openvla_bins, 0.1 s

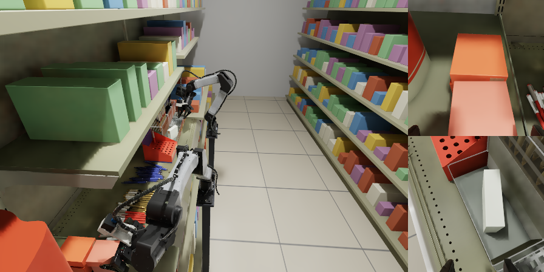R -155 -133 1521, -33 93 -18, -88 -23 41, 41. L -260 318 616, -90 34 28, 6 -54 84, 92. Camera 804, 0 -86 -51

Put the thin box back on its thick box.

128 128 128 128 128 128 114 130 128 128 127 128 128 254
